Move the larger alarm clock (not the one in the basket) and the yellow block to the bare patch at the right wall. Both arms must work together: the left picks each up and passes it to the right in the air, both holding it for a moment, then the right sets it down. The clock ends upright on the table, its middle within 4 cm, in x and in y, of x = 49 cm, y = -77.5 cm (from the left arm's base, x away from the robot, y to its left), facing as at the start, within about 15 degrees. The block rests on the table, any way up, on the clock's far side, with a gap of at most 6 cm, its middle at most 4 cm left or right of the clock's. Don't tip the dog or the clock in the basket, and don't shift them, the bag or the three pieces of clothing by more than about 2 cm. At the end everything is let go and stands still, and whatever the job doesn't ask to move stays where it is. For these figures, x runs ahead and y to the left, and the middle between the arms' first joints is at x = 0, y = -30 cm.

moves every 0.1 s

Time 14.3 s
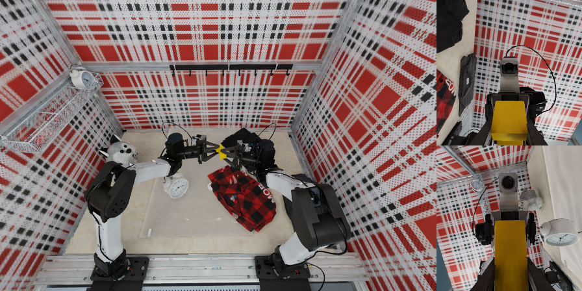C550 R501644359406508534501598480029 L499646366599504515501402520028

R501501504501502500472 L500504500
R501501504501502500472 L500504500
R501501504 L500504500
R501501503 L500504500
R501501503 L500503500
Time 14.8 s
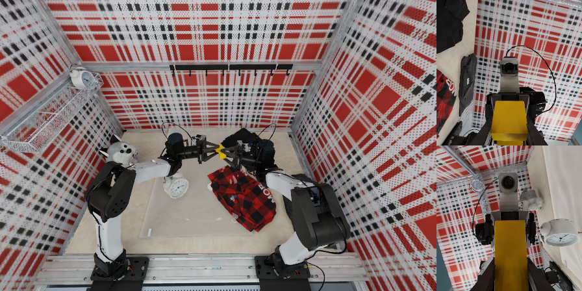C550 R501644359406508534501598480029 L499646366599505515501402520028

R501500503 L500503500
R501500503 L500503500
R501500503 L500503500
R501500502 L500502500500500501536
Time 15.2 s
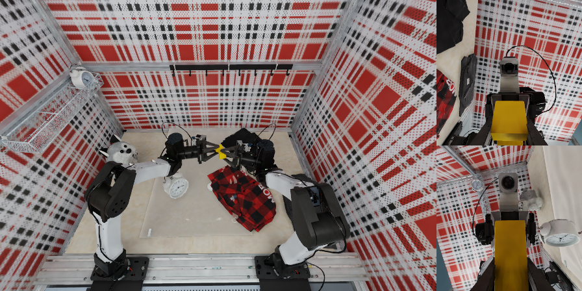C550 R500644359406508534501598480029 L499646366599505515502402520028

R501500502 L500502500500500501536
L500502500500500500530
R499502496
R499503493498496500490
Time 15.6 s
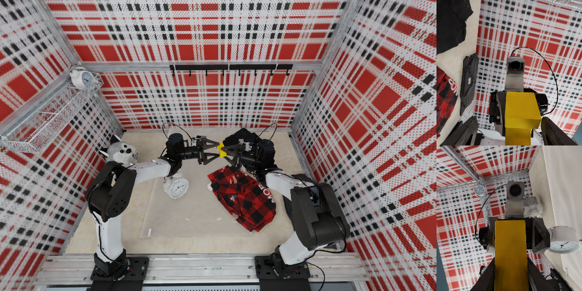C550 R501644361408508539501598482029 L499648366599506515502402521063

R498503493498496500490 L500497500
R499503494498496500490 L500497500
R508500493498497499490 L490497498502500500530
R518497492498498498490 L480497497502500500530
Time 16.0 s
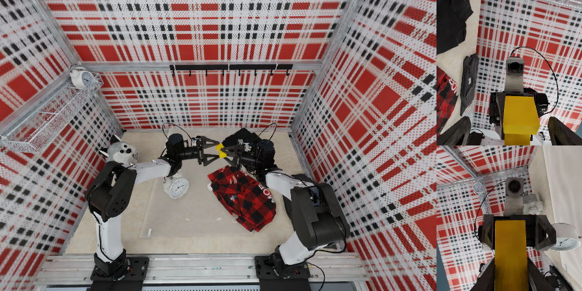C550 R502644360407508536501598481029 L498649366599506515503402522085

R530497496499499494490 L469498495503502502516
R539495500501501491490 L459491496505503503500
R539498507503501486490 L455483496509506505500
R536503511503500483490 L456482493510508507500
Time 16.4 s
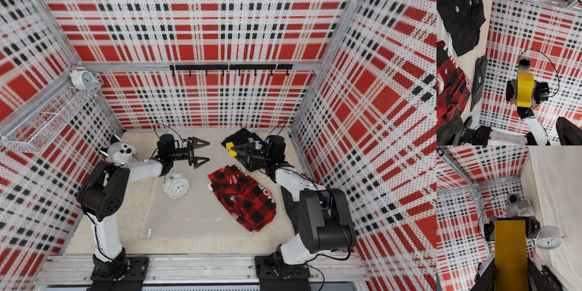C550 R512645362409515539508598481029 L488653367598510516507403522093

R534511512502500481490 L458489491510511510500
R534520511500500480490 L459495492509513512500
R534530512497501480490 L461497490510515515500
R535534513496502479490 L461497486511517517500
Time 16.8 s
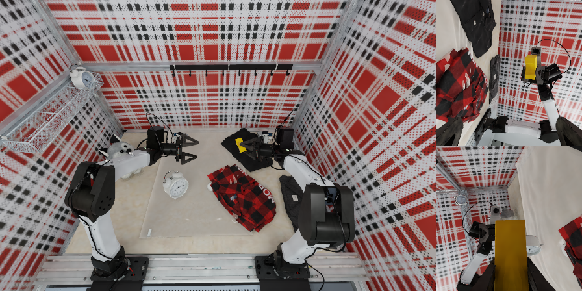C550 R525646370415531543528595486029 L472652370597522510522403508093

R536531514497503479490 L465503478510518519500
R537527515498503478490 L468512471507519521500
R538525515499503478490 L469521467504519523500
R538524516499503478490 L468522465504518524500
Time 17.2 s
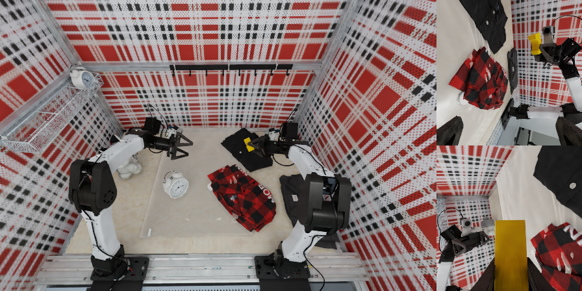C550 R536653376425547546547587486029 L464652369592539501539409490093

R539525515498503479490 L470518464504518525500
R539525516498503479490 L472513464505517524500
R539525516498504479490 L475510466505516523500
R539524516498504479490 L476509468505516523500
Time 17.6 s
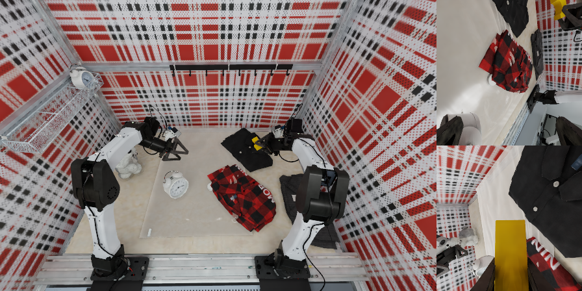C550 R548659383438561549563576485029 L457656363580560493556422474093

R540523517499504478490 L477507470506515523500
R541522518499504478490 L479504472507515523500
R542521518499504478490 L479502473508514523500
R542521518499504479490 L481496472509515522500
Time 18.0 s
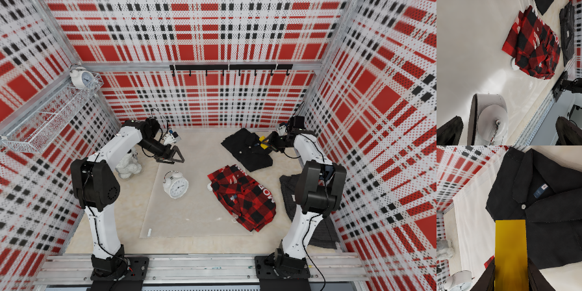C550 R559664390453571552577562484029 L451662359564576489568438460093

R543522518499505479490 L481491471510515522500
R543522518499505479490 L480489470511515522500
R543521519499505479490 L479491470509514521500
R543520520499505479490 L480494472508513521500
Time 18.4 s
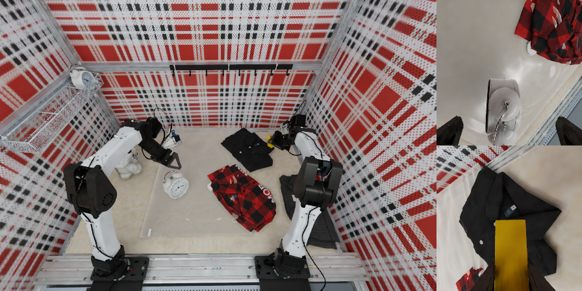C550 R571670396470579554587546482029 L447662354545589492571459443093

R544519520500505478490 L482494475507511518500
R545519520500506478490 L483494478505509516500
R545518521500506478490 L487492483504506510500
R546517523501506478490 L491490488502503506500
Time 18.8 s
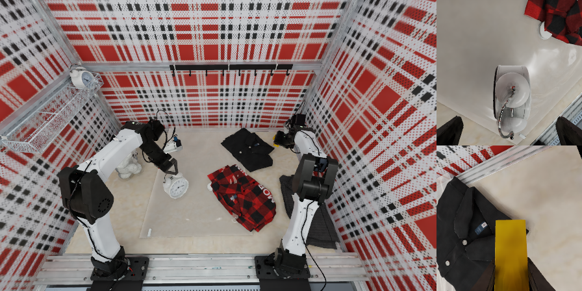C550 R582676402489583555594527479029 L443663350532595493571472435093

R546517523502506478490 L494489489501501503500
R546518522502506479490 L497488490
R542523520502505481490 L498488490
R537525518502505483490 L498488489
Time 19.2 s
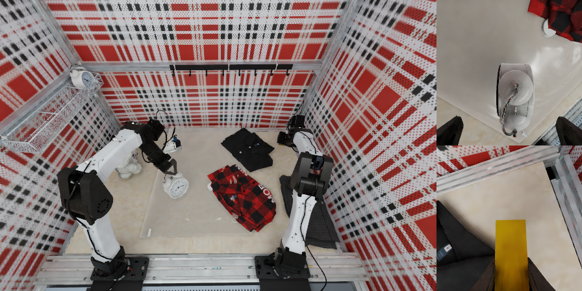C550 R592682408504583556597512477029 L442663350530595494571474435093

R528519512502504487490 L499489489
R520518509502503491490 L499493490
R515516507502503494490 L499498493
R513520505501503495490 L499502496
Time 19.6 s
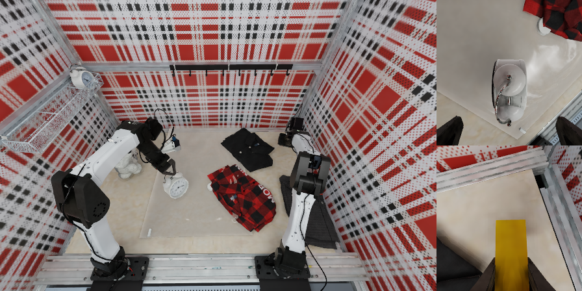C550 R597687412513580559597502476029 L442660348530595495571474434093

R510521501499503497490 L499502499
R508525497498503498490 L500502500
R507523496498503499490
R506522496498503500490 L500502502
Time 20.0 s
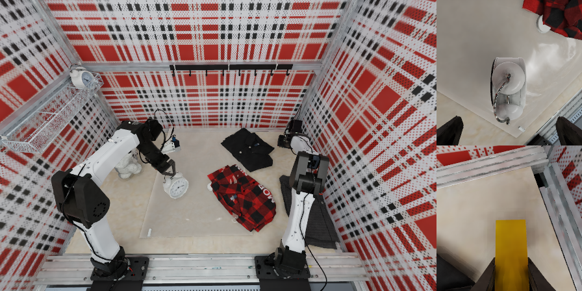C550 R598691412515580559597500476029 L442660347530595494571474434093

R506521497498503500490 L500502502
R506519496498502500490 L500502501
R506520496498502500490 L500502502
R505521495498502500490 L500502501
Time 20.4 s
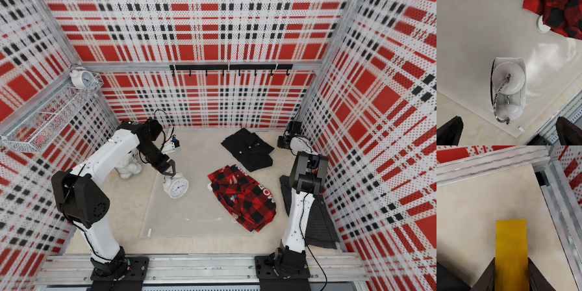C550 R598693413515579559597500476029 L442660347530595494571474434093

R505521496498503500490 L500501501
R505519495497503500490 L500501502
R505516496497503500490 L501501501
R504514495497503500490 L501501501
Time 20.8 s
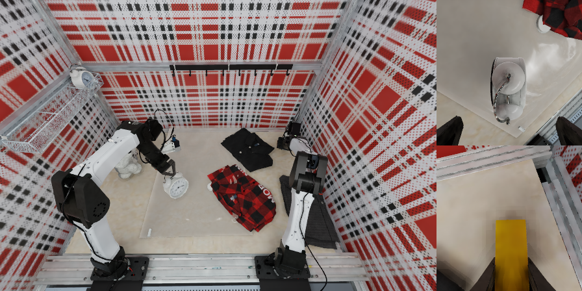C550 R598695412515579559597500476029 L442660347530595494571474434093

R504512496498502500490 L501501501
R504511496498502500490 L500501502
R504511496498502500490
R504511495498502501490
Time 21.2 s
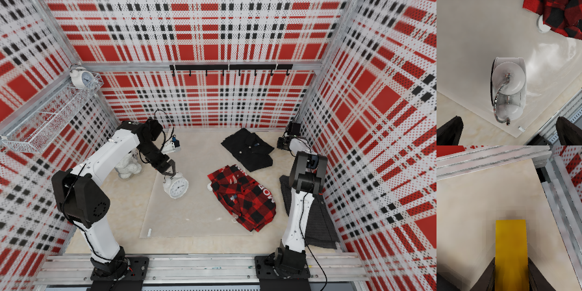C550 R599696412515580559597499475029 L442660347530595494571474434093

R503510495498502501490
R503506497
R501503499
R500503499
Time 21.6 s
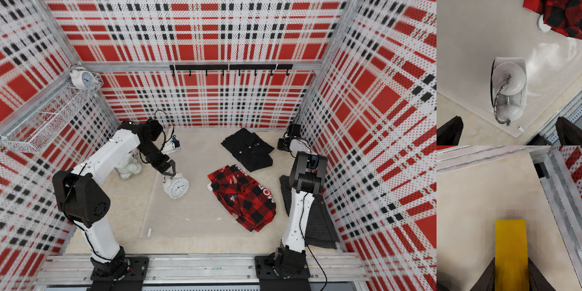C550 R600697412516580558597500474029 L442660347530595493571474434093

R500502498
R500503498
R500502498
R500502498
R500502498
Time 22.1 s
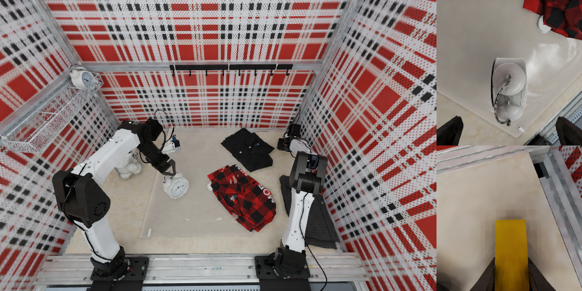C550 R600697412516580558597500474029 L442660347530595494571474434093

R500502498
R500502498
R499502499
R500502498499500500524 L503510498499501501500
R500502498499500500524 L506520497
R500502499499500500521 L508533495497501502500
L511543492495501504500
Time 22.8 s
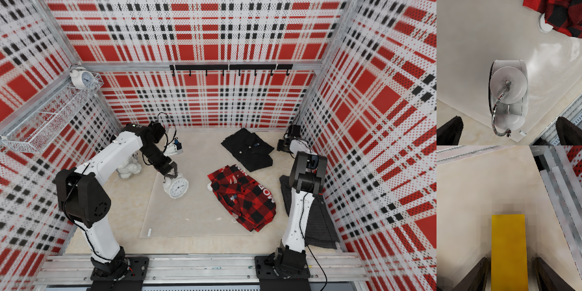C550 R600699411516581556596500473051 L444665347529595492570473433093

R498486499 L511542495496501504500
R497476495 L511540498497500504500
R494465487 L508534500498499504500
R491454480502499499500 L507530500499499504500
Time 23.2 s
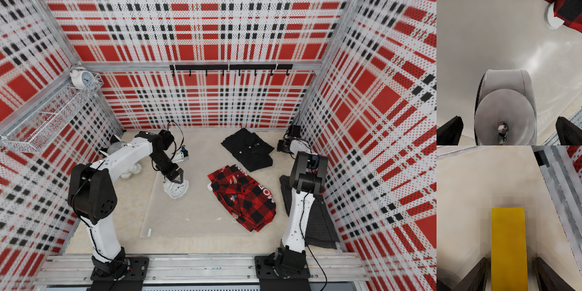C550 R599699408515583554596500473051 L448676346527596488569473433093

R487447474505498497500 L505524499499499503500
R484441475510496495500 L503520497498499503500
R482444476513495493540 L500514497498498503500
R482448479516494492540 L499510496498498503500
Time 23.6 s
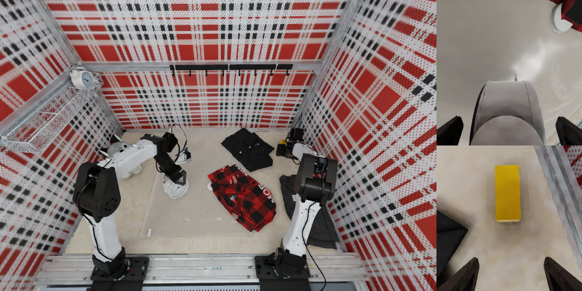C550 R595692393516583553596498474081 L449681347526596489569474432093

R479454481518493491522 L498508494498499502500
R476457481518492491500 L497507493498499502500
R477456483519492491500 L497507493497499502460
R478454485520492491500 L497506493497499502460
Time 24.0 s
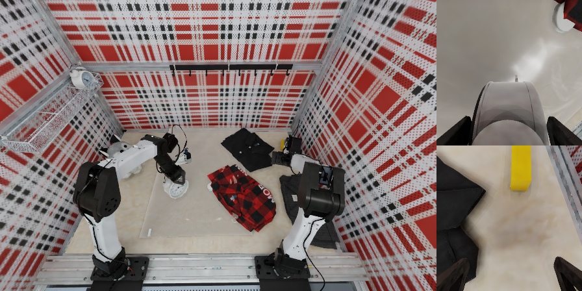C550 R588690381516580558598495479093 L449681347526596489569474433066

R479453484520493491500 L498504495498499502460
R478455483520493491500 L498504495498499502460
R477457482520493491500 L498504495498499502460
R477458481519493491500 L498503495498500502460
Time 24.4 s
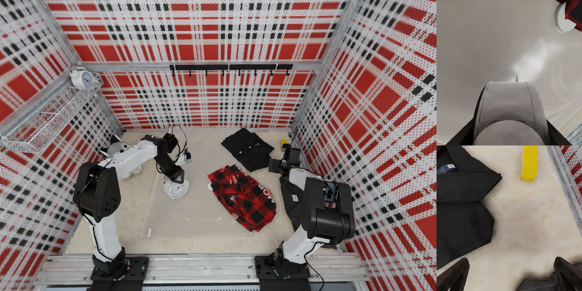C550 R581686371517574565598492483093 L449682347526596489570474433057

R477459481519493491500 L498495495
R476459481519493491500 L499488496499499501490
R474461481519493491500 L505476498499496500490
R473463480518493491500 L511465500499492499490
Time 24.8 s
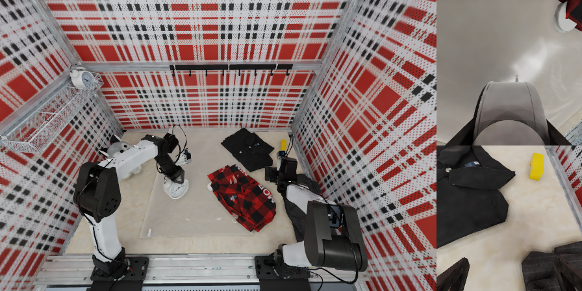C550 R572681359517565574598486490093 L450681346524596488572474435057

R472464481518493492500 L522459505500487496490
R471464481517494492500 L533457511503482492490
R470465482517495492500 L539462514504478490490
R469467482517495492500 L543464514503475488490
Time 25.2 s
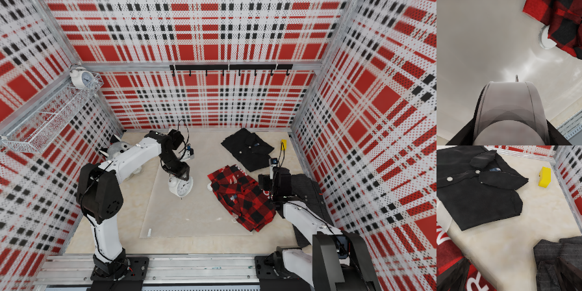C550 R561677350515557581598480496093 L457675346525596491581474447057

R469469482516496493500 L547462519505474487490
R469470481516497494500 L550459523507473485490
R468470483516498494500 L551459525507472484490
R469472483516499495500 L551460525507472484490
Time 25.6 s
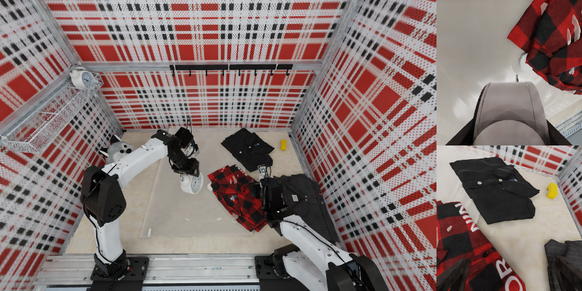C550 R549673342511548587596472503093 L469670348531595499590470468057

R469473485515500496500 L550459526508472484490
R470473485515500497500 L550459528509472485490
R469471487516501498500 L547460529509473485490
R469471488516501499500 L545461530509474486490
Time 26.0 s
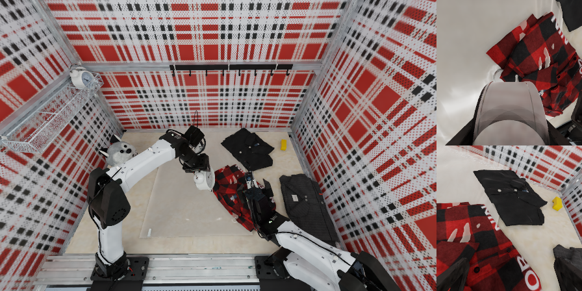C550 R536671337508540591593464508093 L482666350536593509593465490057

R468472489516502499500 L538462529509477486490
R467474489515502500500 L533463528509480487490
R466472490515502501500 L523466524509487489490
R464467491516502502500 L517468522509492490490
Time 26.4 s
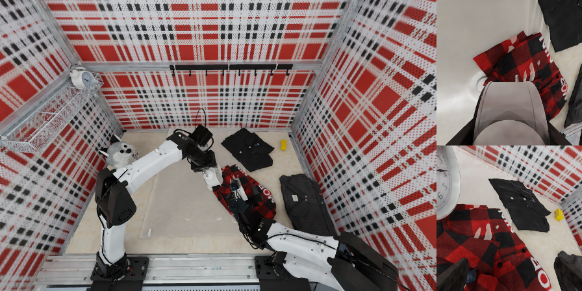C550 R525671332506534594589455510093 L489664352536592516593463505057

R462463493516501504500 L512469520509496491490
R460462492516501505500 L511470518509498491490
R461464492515500505500 L512469518509499491490
R463466492514500505500 L512470517509499491490
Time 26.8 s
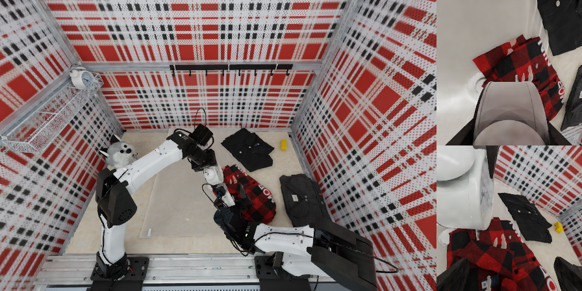C550 R511667328503523597586449510093 L490662354537591519592461508057

R472469494511501505500 L511473516508500492490
R476470498510501506500 L508481511506500494490
R478472501509501506500 L504490504503501496490
R478475502508500505500 L502496500
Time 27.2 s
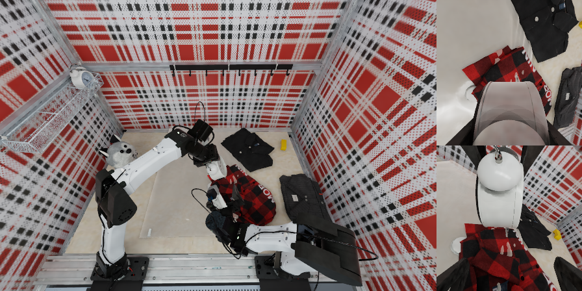C550 R504665327502517598584447507093 L493657357542587525590456505057

R479476501507500505500 L501497499
R483476501507499506500 L500498498
R486477503506500507500 L499499498
R489480506505500507500 L499499499
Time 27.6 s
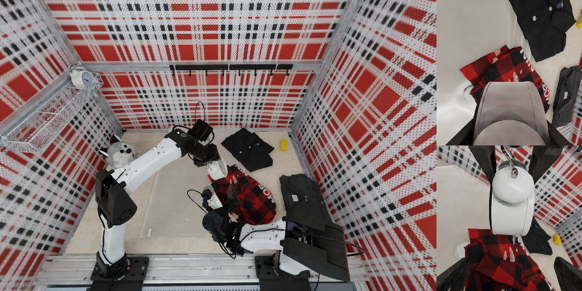C550 R500664328502514599583445506093 L493657357543587524589455505057

R490480508504500507500 L498499499
R490481509504500507500 L498499499
R490481509504499507500 L498499499
R490483507504498507500 L498499499
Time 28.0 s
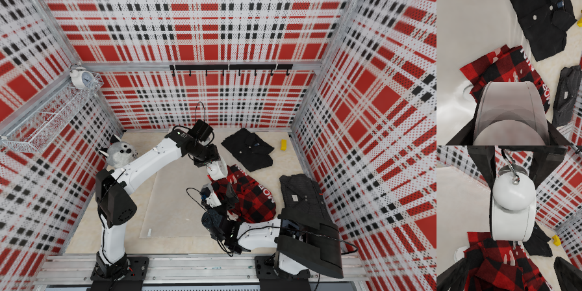C550 R499663329503513599583445505093 L493657357543587524589455505057

R491483504503498507500 L498498500
R491482502503498507500 L499497500
R492483502503498507500 L499496500
R492483502503498507500 L499496500
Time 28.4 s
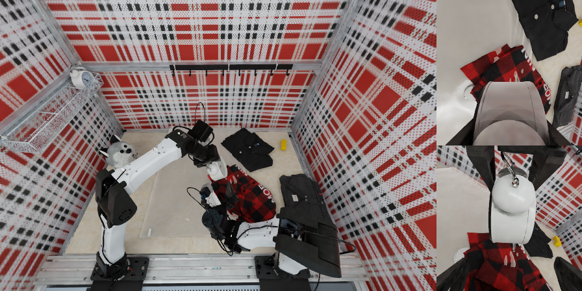C550 R499663330502513599584445505093 L493657357542587523589455505057

R492483502503498507500 L499496500
R494484501502499506500 L500496500
R496488501502499505500 L500498500
R499492500501500503500
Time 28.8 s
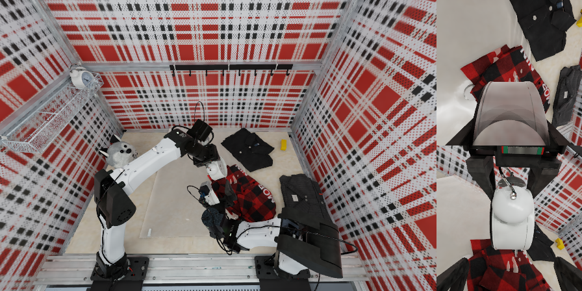C550 R497660330500511599586449505093 L493656357543587524589455505057

R500496500
R500498500
hold
hold
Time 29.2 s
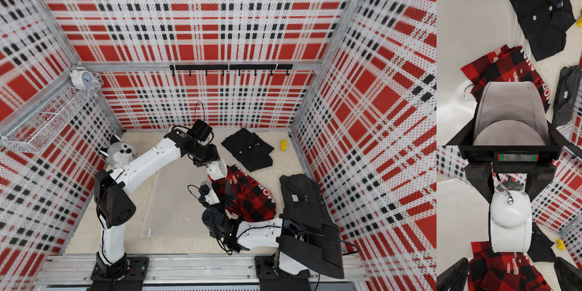C550 R497659330500510599587451505093 L493656357543587524589455505057

hold
hold
hold
hold
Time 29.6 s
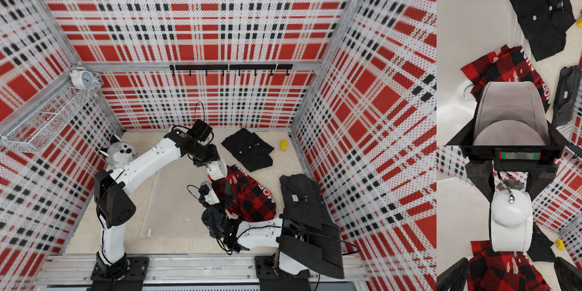C550 R497659330500511599586450505093 L493656357543587524589455505057

hold
hold
R500500508
R499500517500500501500
R497501526
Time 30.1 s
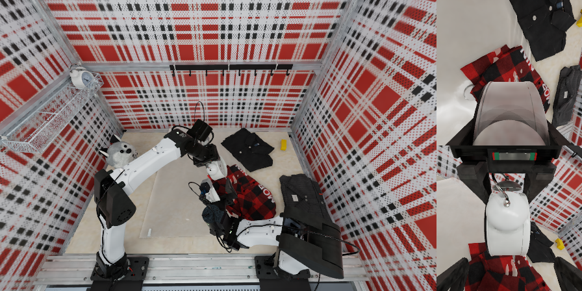C550 R498658333502511599587451504093 L493656357543587524589455505057

R494504529500498501500
R492507527499497500500
R491507525499496500500
R491505521500496500500
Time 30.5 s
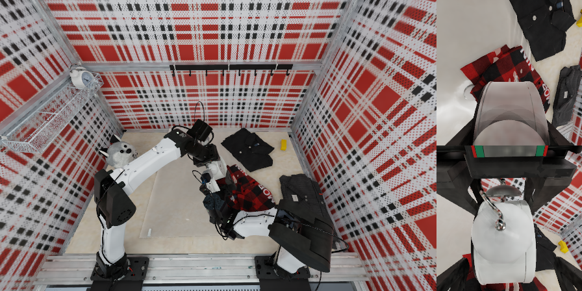C550 R498658341503511599588453503093 L493656357543587524589455505057

R491505518500496500500
R493506514500496499500
R494505512500497499500
R494505507
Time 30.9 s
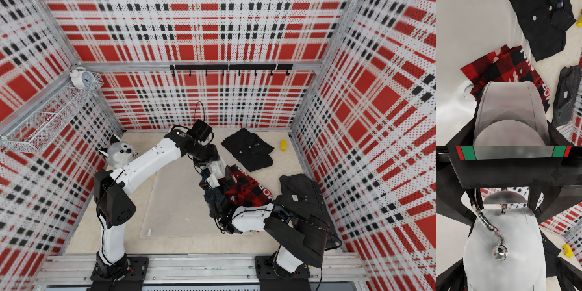C550 R497658347501511599589454504093 L493656357543587524589455505057

R495506504
R496506502500498498460
R496506502500498498460
R497507502499499498460
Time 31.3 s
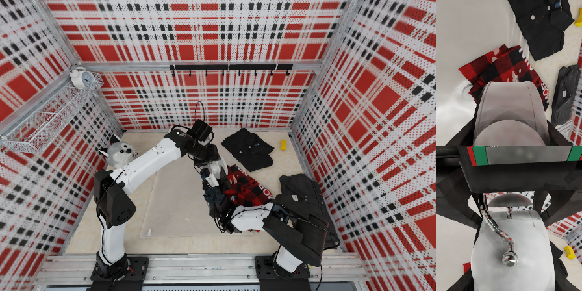C550 R496658347500511599589454506057 L493656357544587524589454505057

R498506502500500499460 L498501500
R499506501499499499460
R499505501499499498460
R500505500
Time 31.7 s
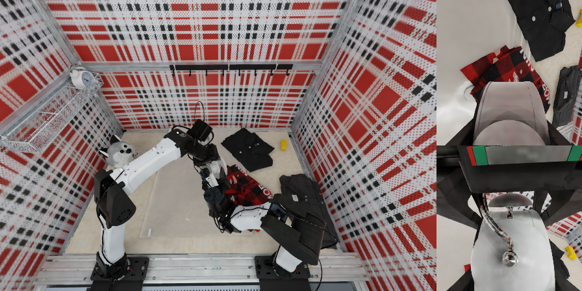C550 R495659347499510599589455505057 L493656357543587525589455504057

R501505500
R501505500
R501504500
R501504500
R501504500
R501504500 L500500499499500500537
R502504500 L500500499500500500537
R501503500 L500500499500500500531
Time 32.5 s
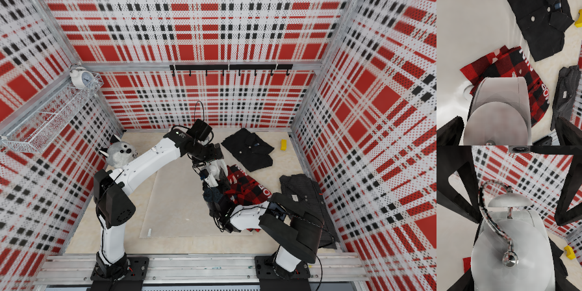C550 R495662348499514599586450508057 L493656357543587525589454504091

R500491499503501504490 L500502500
R499483499505501508490 L499506500
R499483499505501508490 L499507500
R500484500505501508490 L499507500
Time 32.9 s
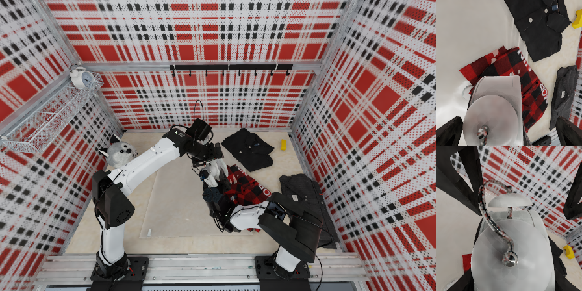C550 R496663348499515599585448509057 L493655357544586525588453504092

R501485500504501507490 L494498497
R501488500503501506490 L490489495
R502491500502501504490 L484478490
R502495500501501502490 L479468487
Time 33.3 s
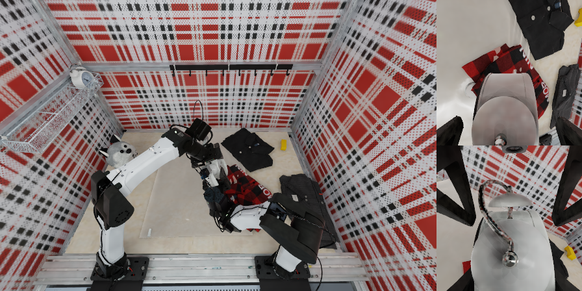C550 R496660348499512599588452506057 L491653355543587524589455505092

R509497496500503501490 L474462484
R516497493500504501490 L472463480
R528499498499507501490 L472473476
R536502505498509501490 L472485474498501502500
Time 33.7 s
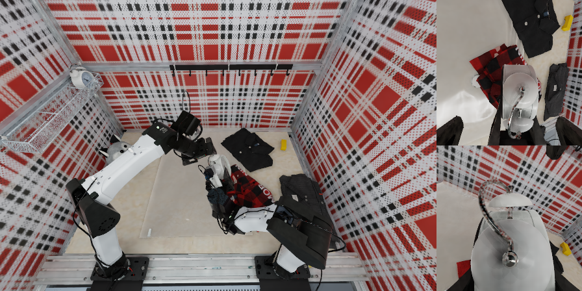C550 R500658346502511599589455503057 L485641352545585528587452505092

R540507512497510501490 L477499477496502504500
R544511516496512500490 L481505483496502504500
R541513515496510500490 L486506487497502503500
R539513515496509500490 L489506491497502503500
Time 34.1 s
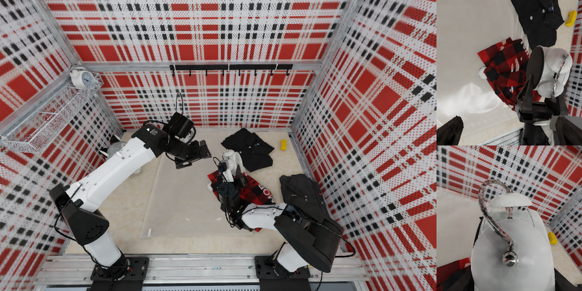C550 R516658351517511598590459489057 L480639346544586526588453506092

R538512515496509500490 L492503494498502502500
R536511515496508501490 L495502496
R534510515495507501490 L495503497
R534511515495506502490 L495503497
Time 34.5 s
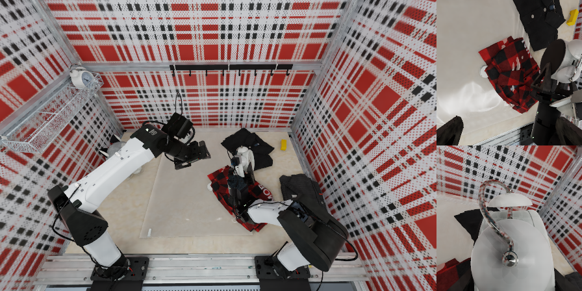C550 R530659356530513595589462477057 L479639346544586526588453506092

R535512515495506501490 L495503497
R535513516495506502490 L496502497
R534513516495506502490 L497502497
R533513517495506502490 L499501498
